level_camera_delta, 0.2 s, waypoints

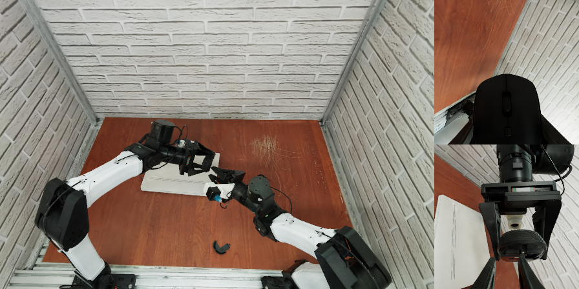R -21 684 430, -75 5 66, 34 -82 46, 23. L -39 679 473, 92 40 5, 34 -84 43, 58. Camera 900, -1 78 63, 100 2 0

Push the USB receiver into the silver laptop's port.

R499497502500501501501 L498505501498499502489
